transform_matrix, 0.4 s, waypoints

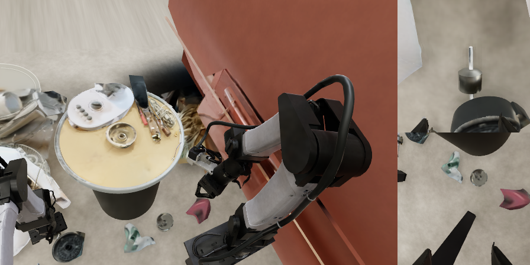R 177 -243 450, 9 35 -93, 45 -85 -28, 51. L 327 245 103, 11 12 -99, 16 -98 -11, 62. Camera -1 25 1136, 44 -41 -80, -42 -88 22
right matrix: 0.890 0.447 0.089 0.177 0.393 -0.851 0.349 -0.243 0.232 -0.275 -0.933 0.450; gripper: 0.051
left matrix: 0.982 0.157 0.110 0.327 0.143 -0.982 0.124 0.245 0.127 -0.106 -0.986 0.103; gripper: 0.062

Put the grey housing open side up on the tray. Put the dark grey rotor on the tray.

right matrix: 0.691 0.720 0.064 0.155 0.629 -0.642 0.437 -0.237 0.356 -0.261 -0.897 0.389; gripper: 0.062
left matrix: 0.980 0.158 0.120 0.329 0.143 -0.982 0.125 0.241 0.138 -0.106 -0.985 0.100; gripper: 0.065
